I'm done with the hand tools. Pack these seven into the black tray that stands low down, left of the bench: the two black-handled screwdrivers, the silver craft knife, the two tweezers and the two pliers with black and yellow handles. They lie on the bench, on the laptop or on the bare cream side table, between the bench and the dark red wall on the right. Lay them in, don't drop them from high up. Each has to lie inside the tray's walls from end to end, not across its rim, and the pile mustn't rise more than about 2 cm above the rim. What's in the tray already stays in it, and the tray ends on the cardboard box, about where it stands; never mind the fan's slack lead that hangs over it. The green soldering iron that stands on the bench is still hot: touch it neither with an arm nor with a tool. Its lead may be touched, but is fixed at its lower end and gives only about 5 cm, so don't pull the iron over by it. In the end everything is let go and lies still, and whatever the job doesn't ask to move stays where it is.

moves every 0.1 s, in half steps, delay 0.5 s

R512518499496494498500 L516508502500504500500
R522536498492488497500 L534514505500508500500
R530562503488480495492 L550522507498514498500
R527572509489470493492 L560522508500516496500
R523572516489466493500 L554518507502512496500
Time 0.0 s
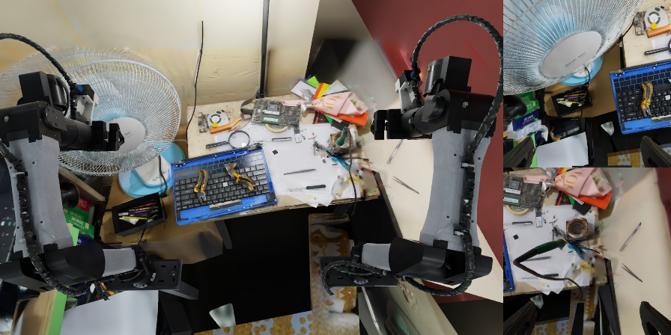C562 R583644356500587549600500501093 L405647352499589545600501501093

R522572520491464493487 L561522514501514492493
R524574522491464493487 L566526520499516490493
R524574520491464493494 L572532525497518486500
R532572517490464495488 L575542531494522483492
R539568514492462495488 L577548538490524479492
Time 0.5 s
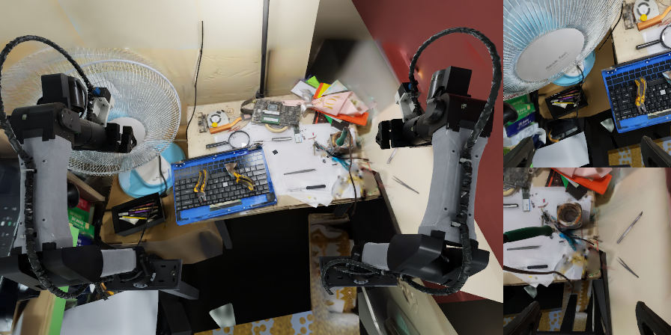C562 R589657354500592539600497509086 L414652354504591542600499491093

R545568508490462495493 L581548540488526479495
R527546507494470497500 L560532528492518481500
R528542505494470499487 L564532522494520483492
R534542501494468499487 L570532521493524485492
R545554496488466499494 L584542524491530485495
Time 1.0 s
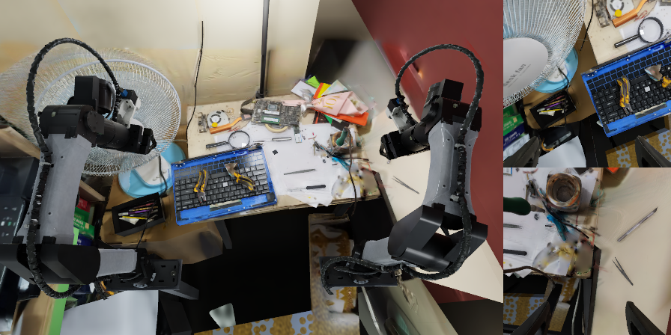C562 R596672356497596529596495527062 L426659358514591538597494479080

R528544497490472499500 L565536518491524487500
R525540494490472499488 L565532514493524489492
R529536491490470497487 L571528511495528491492
R539544488486470497493 L587536512495534491495
R533538489486476497500 L571530511497526494500
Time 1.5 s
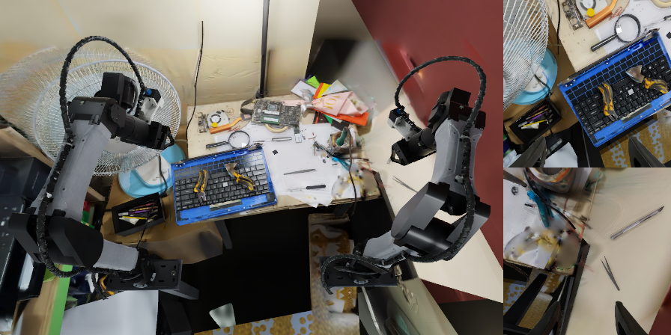C562 R606681356496598522590494542049 L438666364526592530593485467072

R531538489486474497488 L569524513499526494492
R533536489486472495488 L575520513501528494492
R541542488485470492493 L589526513501532494495
R533532491488474495500 L573520509501526494500
R533538491488474495500 L572518507503526494492
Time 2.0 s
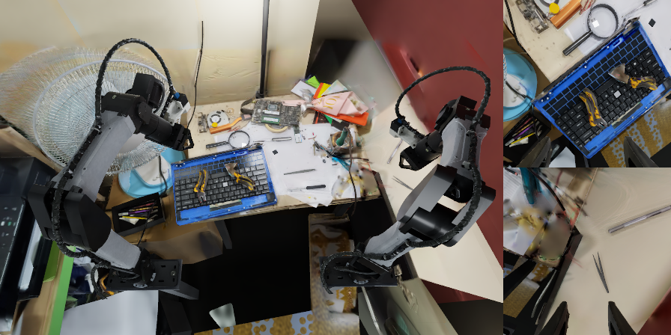C562 R613690355495599514583497556037 L451675367532592521586480453064

R533546491488474495500 L575516509503528494492
R537562488486474495500 L589520511505532494495
R527554489488480497500 L576518505503526494500
R515550487490484499500 L574518501503526494492
R507544489492488499500 L578516504505528494492
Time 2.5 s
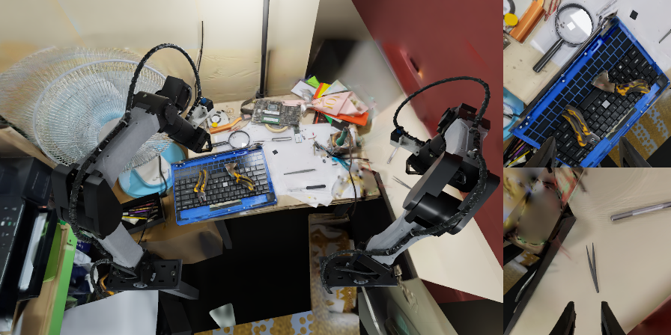C562 R619697353497600506574498567025 L463681368535592515578480441052

R503548488494490501500 L592520505505532494495
R499540488494494503500 L576518501502528496500
R499528490494496503500 L573518497502526496492
R497514492494498503500 L577516495505528494492
R495510489494498503500 L589518497507532495495
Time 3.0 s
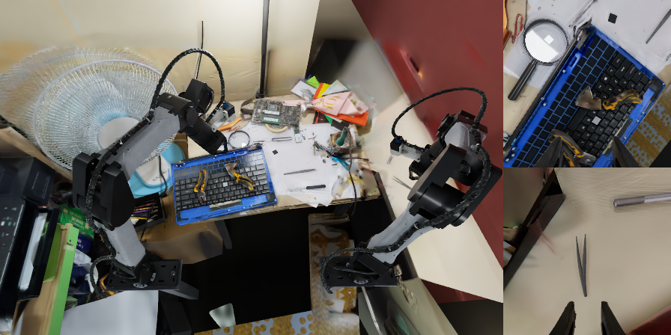C562 R625706353501600502566498575025 L476686370537592512568482429041

R493510489494498503500 L575518493507526495500
R493510489493498505500 L575520491507526495492
R493508489493498505500 L577518493507526495492
R493506489496498504500 L591522495509530495495
R495502491 L575518493506526497500
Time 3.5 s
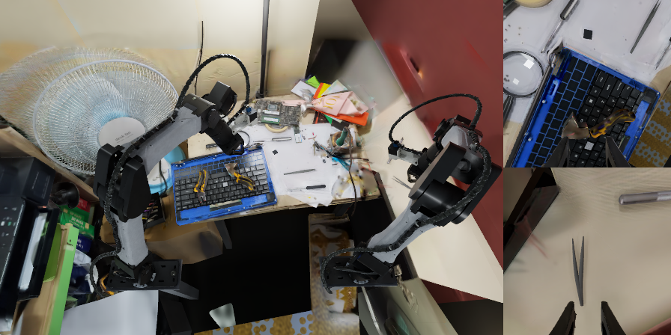C562 R626710353502600501565498576025 L489690370539592509556484419033

R497498494 L573522489508526497500
R496498496 L573522491511526495500
R498498496 L585526492513530493500
L569522493509524495500
L567528490508524497500
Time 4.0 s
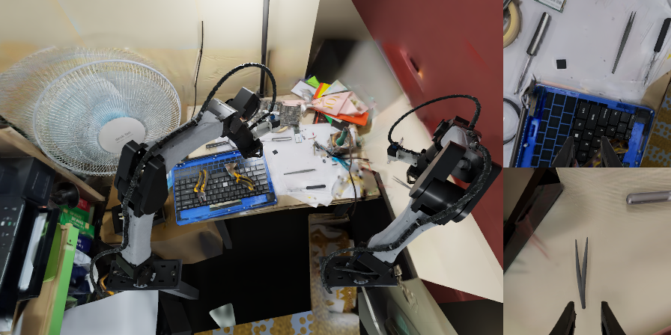C562 R625711352500600499564500577025 L506695368542591507540488409025

L561530494508522497500
L561534496511520495500
R500496502 L557536491508520497500
R500496502 L545528492506516497500
L534524497506512497500
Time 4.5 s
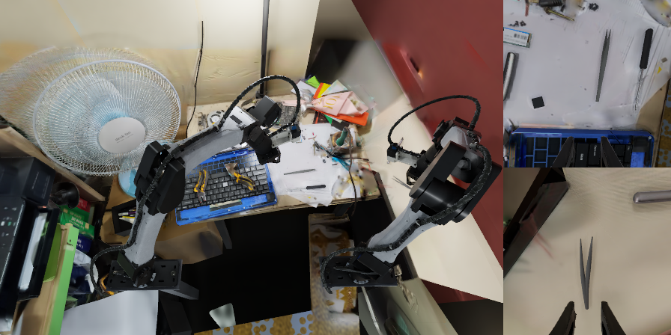C562 R625712352500600498564501577025 L518699367544590505527492404025

L524522500504508496500
L520524500504506498500
L517532496502506500500
L513536493500506502500
L511538491500506502500
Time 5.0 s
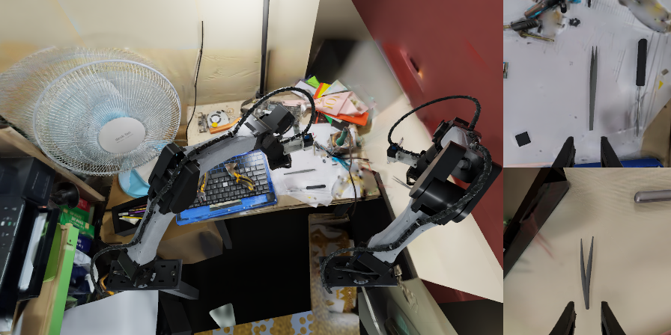C562 R625712351500600498564502577025 L527705365546588505516497401025

L509540489498506502500
L507540489498506502500
L507534489498506504500
L505530488498506504500
L503526488496504504500
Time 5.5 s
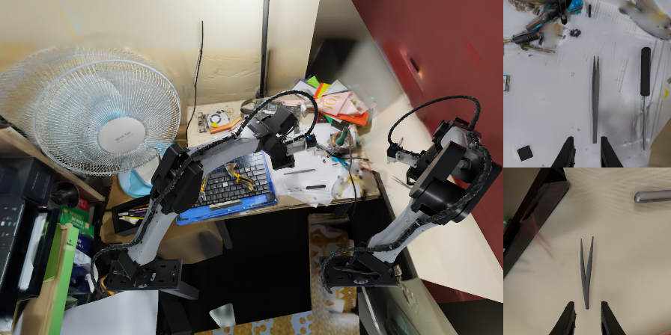C562 R625712351500600498564502577025 L530706366549587507515500401025

L503522490
L503520490
L503520490
L503518492
L503510492
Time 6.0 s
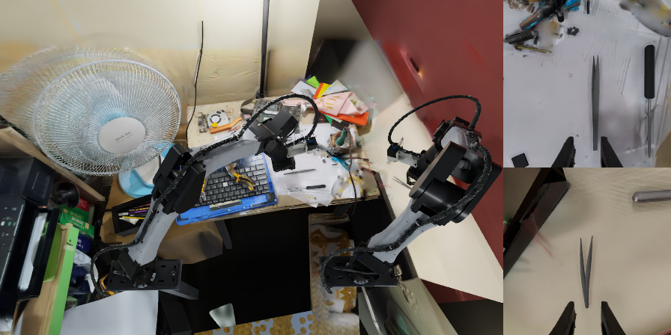C562 R625711352500600499564501577025 L530708366549587507514500401025

L502500496
L502496498
L502494498
L502494498
L502494498
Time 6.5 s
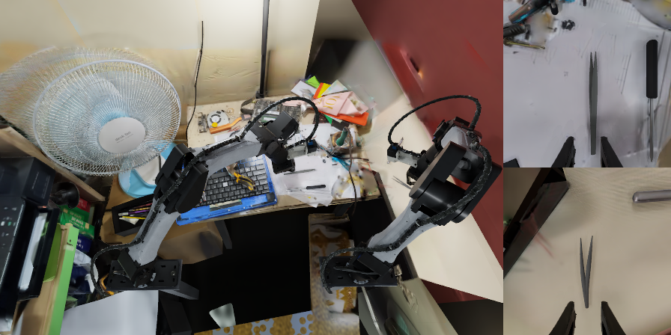C562 R625711352500600499564501577025 L530712365547588505513499401025

L502496498
L502496500
L502496500
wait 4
L500506498
L502512496
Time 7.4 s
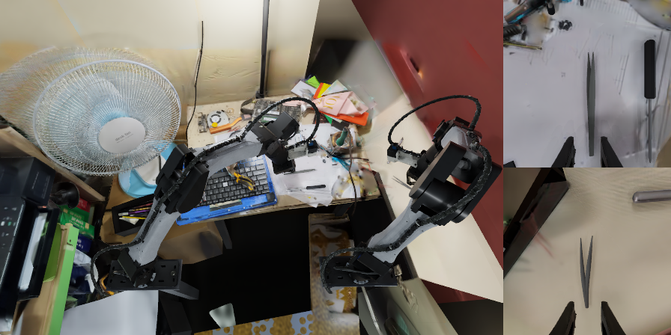C562 R625711352500600499564501577025 L531711365548588505512499401025

L502518496
L503524494
L503530494
L501536492
L499534492
L497536494
L496536496
L496530498
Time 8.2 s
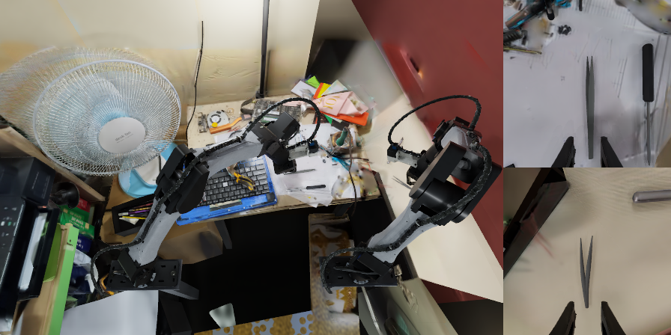C562 R625711352500600499564501577025 L532711365548587505512499401025

L496532498
L494532497
L494530497
L494534497
L496534498
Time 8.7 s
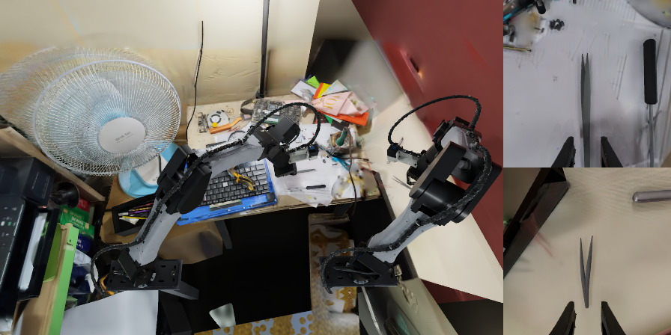C562 R625711352500600499564501577025 L532715364548587505511499401025

L494538497
L494538497
L494532497
L492538495
L490544495
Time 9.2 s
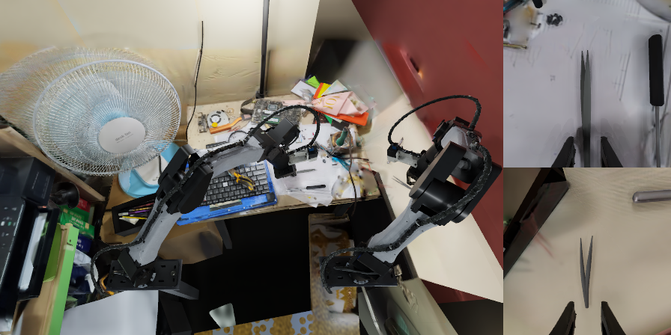C562 R625711352500600499564501577025 L532717364549587505511500401025

L489544493497498506500
L487548491495498506500
L500500500500500500500
L500500500
hold
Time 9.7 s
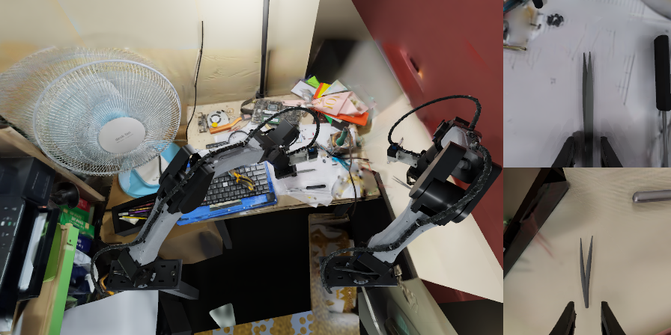C562 R625711352500600499564501577025 L533718365550586506511501401025

hold
L498512500
L498520500
L498522500
L500518500500500500495
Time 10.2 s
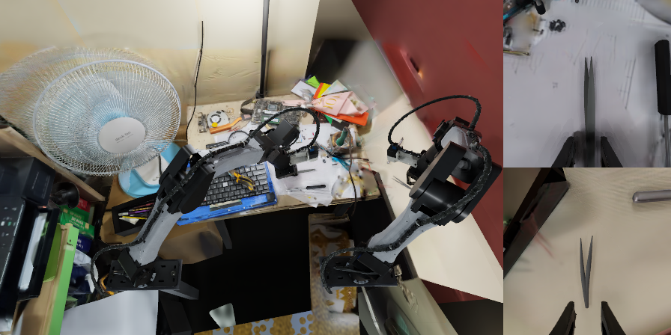C562 R625711352500600499564501577025 L534717365551586507511501401025

L498518500500500500495
L498518500500500500494
L496518498500500500494
L496518498500500502494
L494518495500500502494
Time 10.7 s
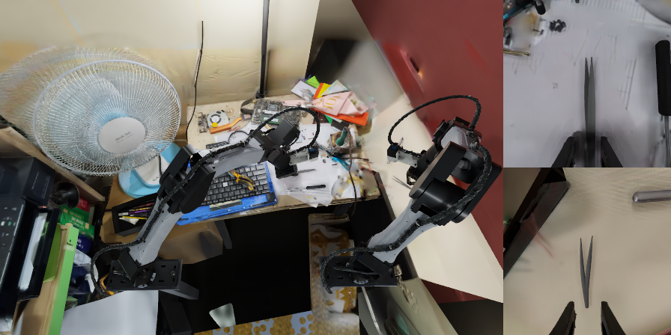C562 R625711352500600499564501577025 L534718365551586507511501401022

L492518495498500504495
L492518495498498504495
L488518495497498506495
L489518493497498506495
L487518493495498506495
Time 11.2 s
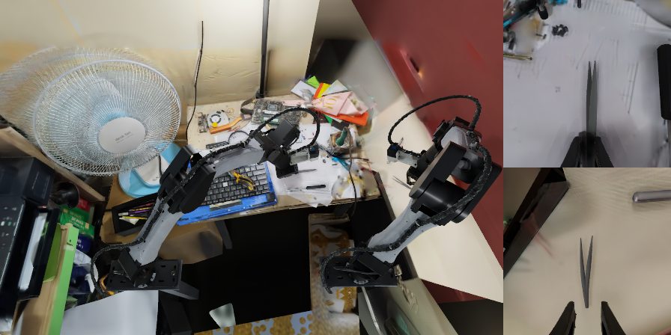C562 R625711352500600499564501577025 L535718366553585507511502401013

L487518493495498508500
L487518493495498508500
L487518493495498508507
L487518493495498508500
L487518493495498508500
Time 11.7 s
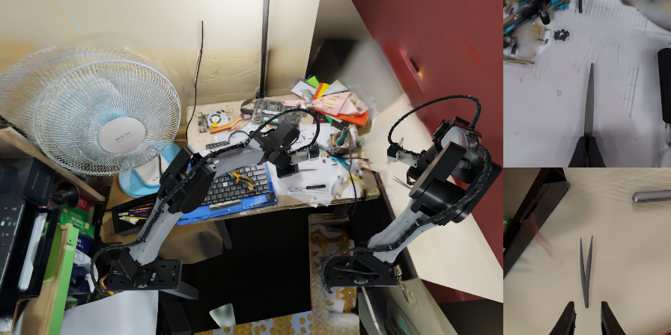C562 R625711352500600499564501577025 L535718366554584508511503401005

L487516493495498508500
L487516493495498508500
L487518493495498508500
L487518493495498508500
L487518493495498508500
R500506500 L487518493495498508500
R498512500 L487518493495498508500
R498518500 L487518493495498508500
R498524500 L487518493495498508500
R498528500 L487518493495498508500
R498530500 L487518493495498508500
R498532500 L487516493495498508500
R498534500 L487518493495498508500
R498530498 L487518493495498508500
R498534498 L487518493495498508500
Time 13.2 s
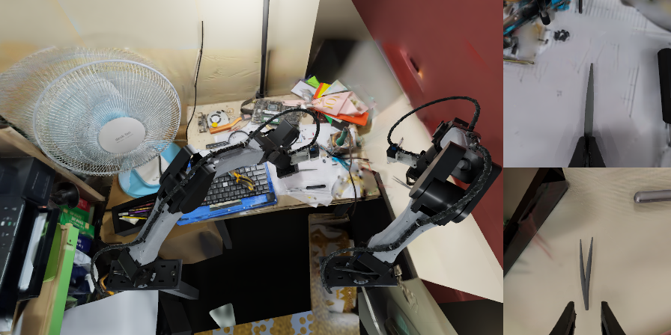C562 R625712352500600499564500577025 L535718366554584508511503401005

R496538496 L487518493495498508500
R494536495 L487518493495498508500
R494538495496500504500 L487518493495498508500
R496538496 L487518493495498508500
R496542496 L487518493495498508500
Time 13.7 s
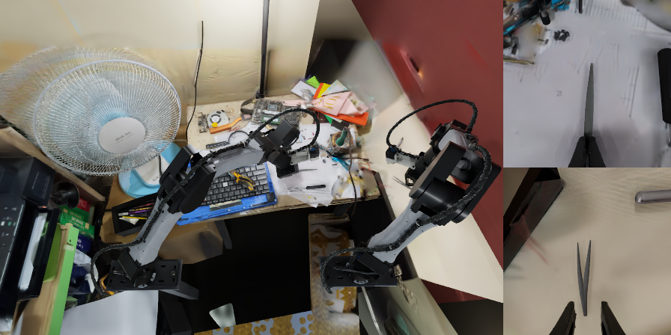C562 R625714352501600500564499577025 L535718366554584508511503401005

R496544496496500504500 L487518493495498508500
R496544496 L487518493495498508500
R496542496 L487518493495498508500
R496542496 L487516493495498508500
R496542496 L487518493495498508500
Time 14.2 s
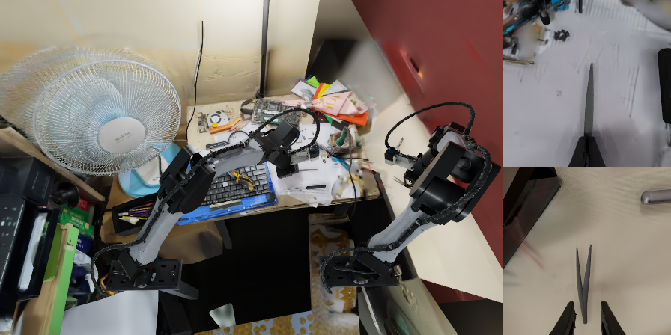C562 R625717352501600501564499577025 L535718366554584508511503401005

R500500500500500500500 L487518493495498508500
L487518493495498508500
L487518493495498508500
L487518493495498508500
R502508502 L487518493495498508500
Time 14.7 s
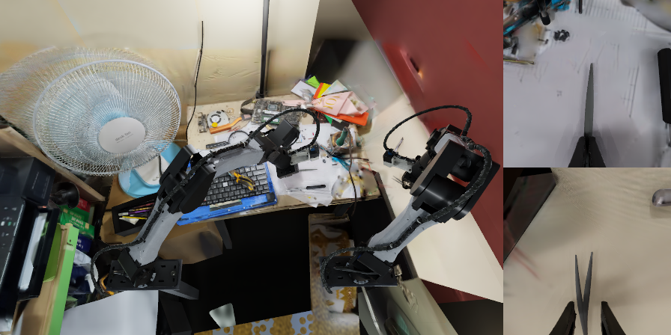C562 R625719352501600500564499577025 L535718366554584508511503401005

R502514502 L487518493495498508500
R502518502 L487518493495498508500
R502518502500500500495 L487518493495498508500
R502518502500500500495 L487518493495498508500
R500518500500500500494 L487518493495498508500
R498518498498500502494 L487518493495498508500
R496518496498500502494 L487518493495498508500
R496518496498500502494 L487518493495498508500
R496516496498500502495 L487518493495498508500
R496516496498500502495 L487518493495498508500
R498516496498500502495 L487518493495498508500
R498516498500500500495 L487518493495498508500
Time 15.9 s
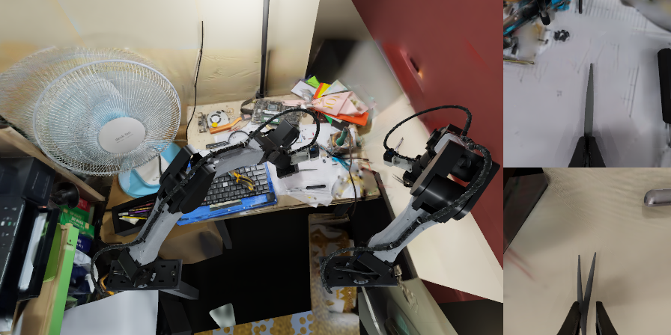C562 R626719353502600502564497577014 L535718366554584508511503401005

R500516500500500500495 L487518493495498508500
R498516500500500500495 L487518493495498508500
R500516498498500500495 L487518493495498508500
R500516498498500500507 L487518493495498508500
R500516498 L487518493495498508500
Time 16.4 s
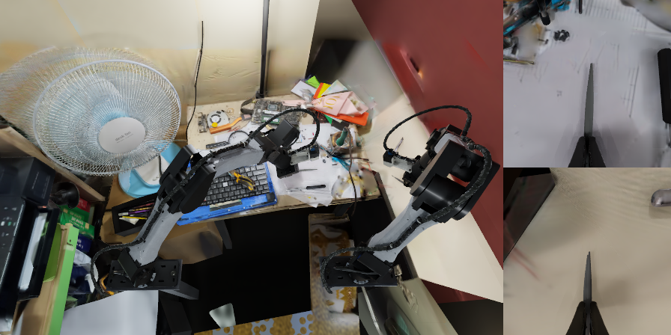C562 R625719352501600501564499577006 L535718366554584508511503401005

R500516498 L487518493495498508500
R500516498 L487518493495498508500
R500516498 L487518493495498508500
R500516498 L487518493495498508500
R500516498 L487518493495498508500
R500516498 L487518493495498508500
R500494498 L483496490495498508500
R500472498 L481472490495498508500
R501438492 L467440485495498508500
R501406486 L458404480497498506500
R503414488 L460408482
R501438490 L478414496
R499470488 L495426508507498495500
R499488488 L499440512507498495500
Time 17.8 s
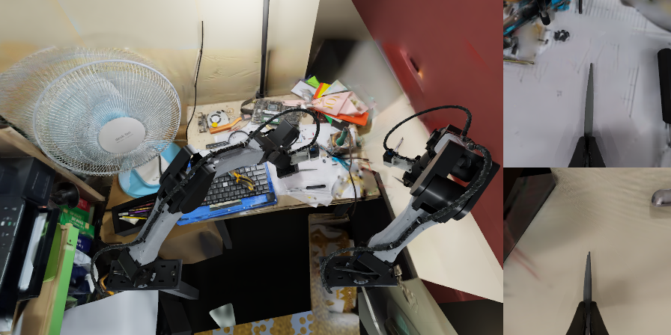C562 R625718352501600500564500577006 L535718366554584508510502401005

R501488494 L501442514509498493500
R504488498 L504440517509498491500
R504488500 L508440517511500491500
R504492500 L509446515509500491500
R504494500 L507464513507500493500
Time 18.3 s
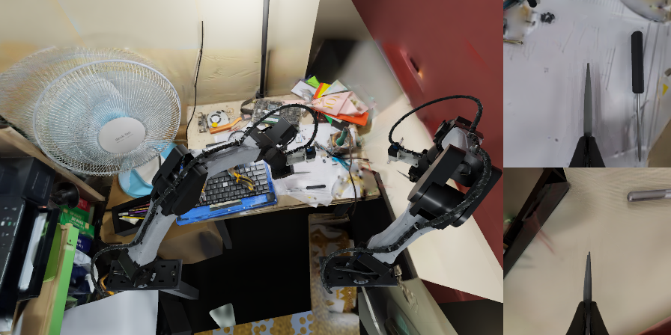C562 R625709351501600501564499577006 L529714361548588503510497401005

R504494500 L501488508
R504496502 L497506506
R502496502 L498510504
R502498500 L498510504
L500510502
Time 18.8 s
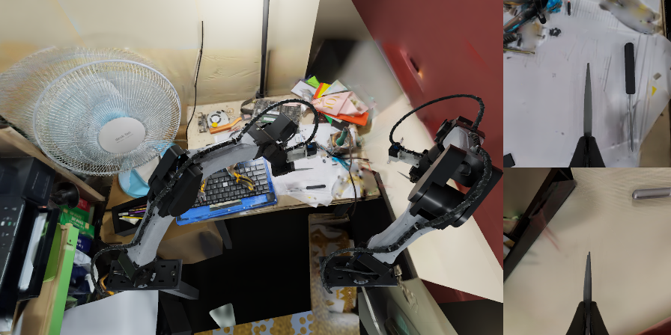C562 R625708350501600500564500577006 L530707362551586505510500400005

L500508502
L500510500
L502508500
L502508500
L500510498
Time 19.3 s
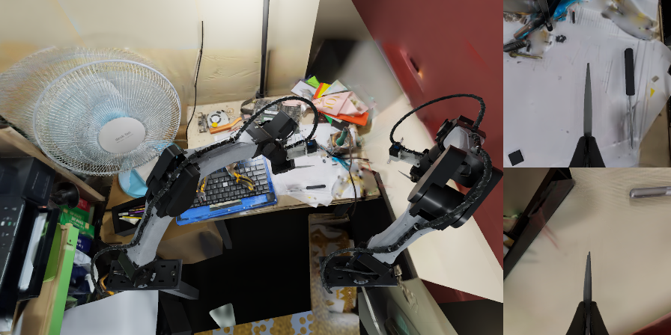C562 R625707350501600500564499577006 L530705362552585506510501401005

L500508498
L500508498
L498510498
L498510498
L498508498
L498510498
R498486500 L492486499
R496472498502500502500 L486464501
R483458490501498506500 L459454506496500502500
R471450483503496512500 L436446514
R458450478502492516500 L416442514494500497500
R445464471502490522500 L409442509494502495500
R433478467503490528500 L411448503497502494500
R425488465503490530500 L414462498497504494500
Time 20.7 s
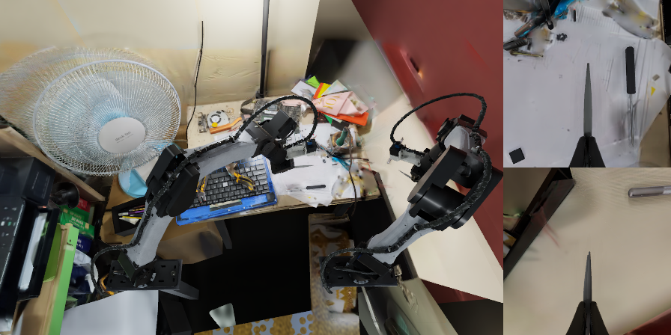C562 R625705350502600501564498577006 L529705363551586506510501401005

R435500468501492528500 L439470490497506494500
R429506469501490530500 L440472494497504494500
R425510469503490532500 L436470496499504494500
R413512463505490535500 L422470498499500494500
R430508473503492528500 L442466498
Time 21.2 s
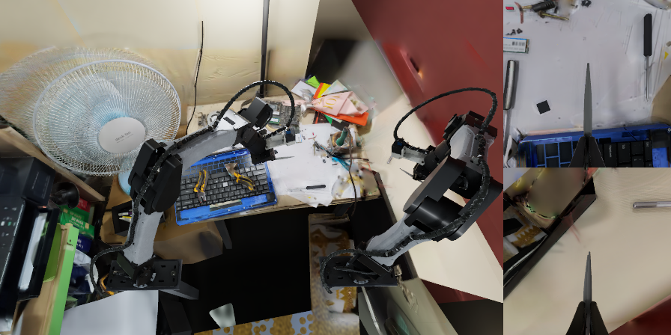C562 R619696347496600504561499580006 L512702369549587505514497401005

R428508477505492529500 L442464498501500494500
R424512479507494531500 L438464496500500496500
R410516471507492535500 L424466497500498498500
R429510481505494529500 L440464496
R429510487507496529500 L438462496502494498500
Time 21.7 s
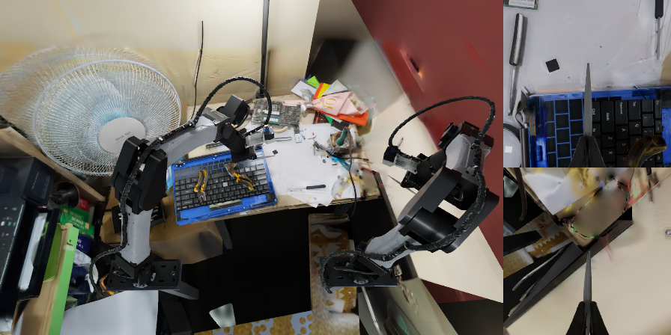C562 R608696340483598506556505583006 L497703371549587503517494402005

R423512487509496531500 L436460492502494500500
R409516483511494535500 L422460492502492502500
R427510491511496529500 L436460496502492500500
R428508499513498527500 L432462495504490502500
R423510503515498530500 L429462491504490504500
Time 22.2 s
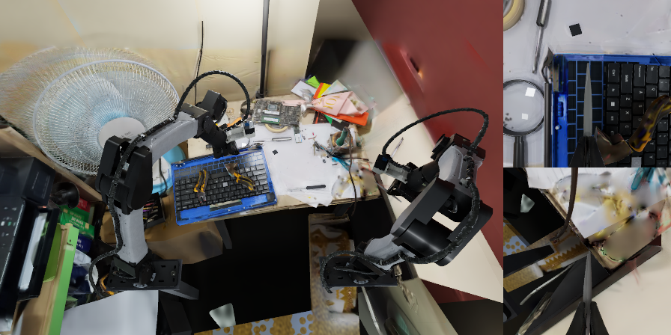C562 R597698336470595509552508585006 L483702375548588507522495403005

R412512499515500532500 L418460492503488506500
R430508501511500527500 L432462493505490507500
R431506505511504527500 L429466487505490509500
R431504511513506529500 L426470481505490511500
R419508508513506533500 L414468480507486511500
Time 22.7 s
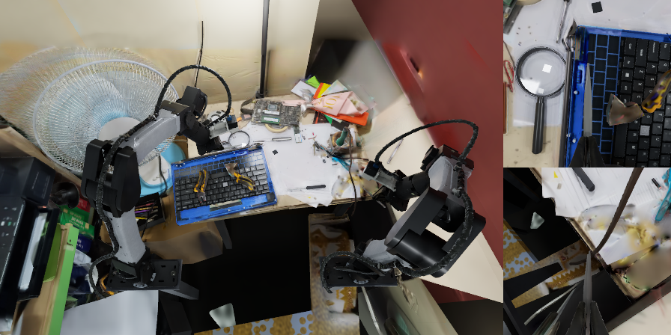C562 R585700332457589514549510587006 L470698377546588511529497404005

R433504508509506529500 L427468485507488509500
R439500512509508527500 L430472479507490511500
R440498514509508527500 L428478473507492511500
R435500512511508529500 L415484466507490513500
R449498509508506525500 L434482474507492511500
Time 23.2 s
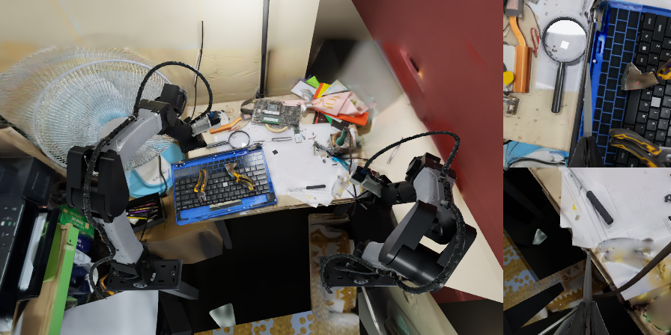C562 R574702332448583520547508588006 L457695378542589517537500407005

R451496511506506525500 L439484470509496511500
R450494513506506525500 L437492464511498511500
R445498511506506525500 L428498455511498511500
R445496509505506527500 L420502454513498511500
R447492513507506527500 L428506457515502511500
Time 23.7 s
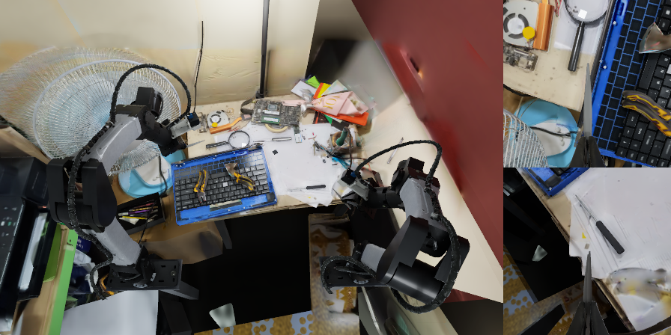C562 R563703333440575527547506588006 L439693376534591524547506412005

R450492513506504525500 L440510458513504509500
R450490513506504525500 L442516456513506509500
R450488513506502525500 L442520454513508509500
R457490512504502522500 L452516459513510509500
R457488512504502522500 L458520460513512507500
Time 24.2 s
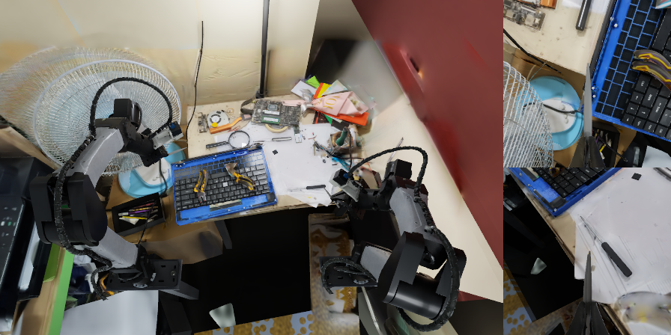C562 R556703334435569531548506587006 L425696368528592529549512414005

R455486512504502524500 L460524460513512507500
R459488508504500522500 L467520463512512505500
R457484510504498522500 L469524465512512505500
R457482512506498523500 L469528467514514503500
R459484508504496520500 L475524469512512503500
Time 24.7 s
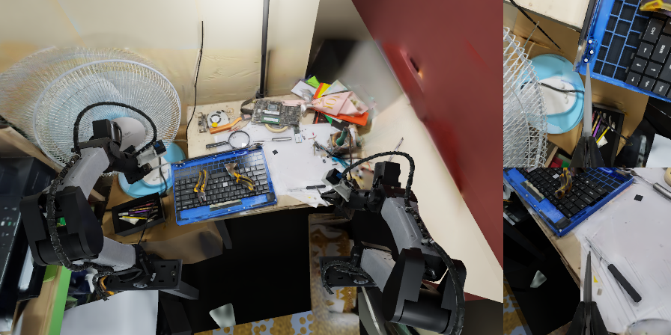C562 R549702336430563535549506587006 L413703359523592532548518414004

R459480508504496520500 L475530469512514503500
R455476510506494521500 L475536471514516503500
R459480508504494518500 L480534476512514501500
R457476508506492521500 L480544476510514501500
R453470510506492523500 L480552478510516501500
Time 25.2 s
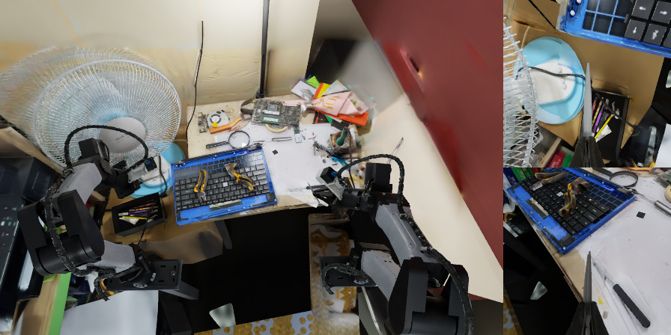C562 R542700337426556537548506587006 L403712351520592534545522413004

R453472506504490520500 L482550478508512499500
R445462507504486522500 L484552482508512499500
R437452508505482527500 L485552490510514501500
R427438511507476529500 L487554493510512501500
R422424515511474531500 L488552495508512499500
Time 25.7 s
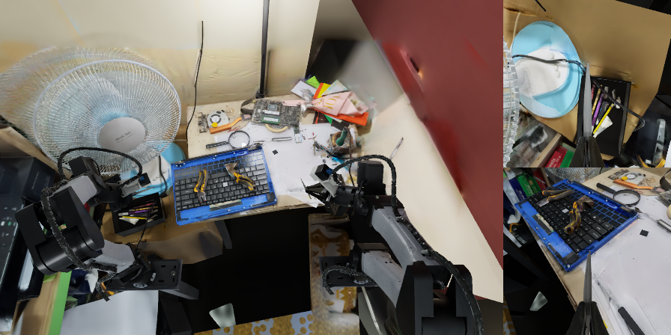C562 R536697339421549537546506589006 L396721345518591537540528413004

R436426516513478527500 L494534501510510499500
R434420514513476527500 L496532504508508499500
R431420509513474527500 L498532504508506499500
R439430506510476525500 L504528500506506497500
R439432504512476525500 L504534500504504496500
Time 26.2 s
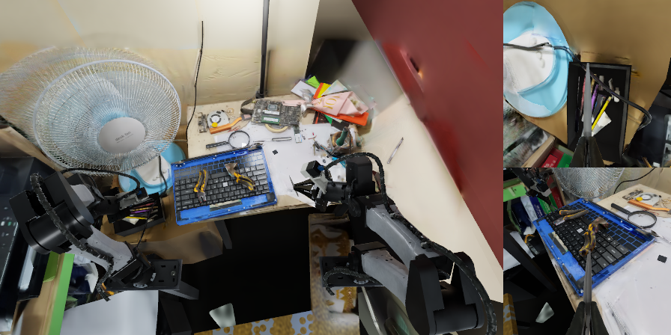C562 R525691340413540529536510593006 L391734341519591537536529411004

R438432502512476525500 L504538504504504496500
R432432499512474525500 L501548506505504494500
R432430501511474527500 L499548510505504494500
R436436500512478525500 L494544518506502497500
R438442498512480525500 L493540527508502499500
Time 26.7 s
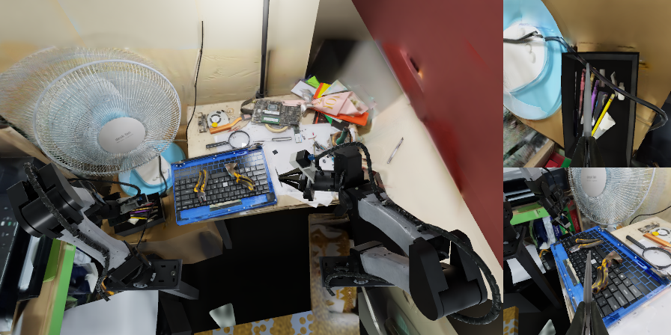C562 R515681342406528520523509597006 L388741342518590539532532411004

R440446496512482523500 L495538528508502499500
R442448496512484523500 L500538524506502497500
R444452497514486523500 L502532522504502496500
R444456497514488523500 L504526518505502494500
R452462499512492521500 L509518515503500494500
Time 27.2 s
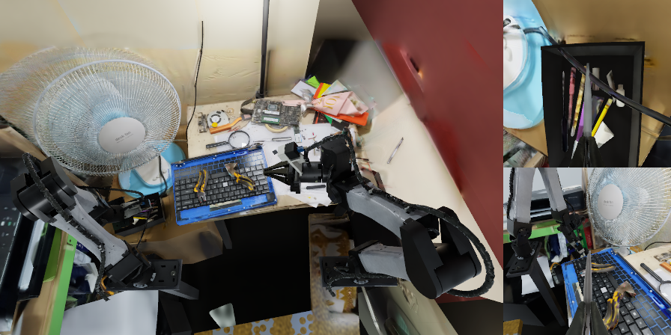C562 R503673342402517508510508599006 L387753342519591538532531410004

R458466502510494519500 L513512511503500494500
R471470505511498515500 L516506506501500492500
R482474504509500511500 L518502504501502492500
R487480505507500509500 L518498502499502492514
R490484503505500509500 L520498500499502492511
